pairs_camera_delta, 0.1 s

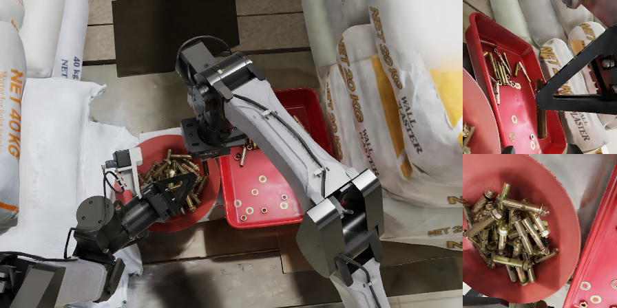R -51 1 780, -24 44 86, 93 -16 34, 9. L -85 48 769, 73 -56 39, 40 -12 -91, 39. Camera 934, -2 -44 -90

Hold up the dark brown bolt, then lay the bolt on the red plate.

R: position x=-6 y=-10 z=-2 rotation rx=+2.5 ry=-1.5 rz=+0.8 grip=-9 | L: position x=+0 y=+0 z=+0 rotation rx=+0.1 ry=+0.0 rz=+0.0 grip=+1
